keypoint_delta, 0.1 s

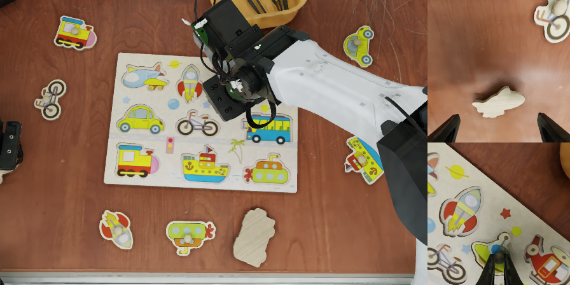R 37 829 338, -15 96 23, 83 -1 56, 11. L -325 800 228, 4 100 2, 100 -4 -5, 88. Camera 850, 1 96 30, 100 -1 0

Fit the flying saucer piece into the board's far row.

R500503500510500504491500491 L499506500499498498508500499
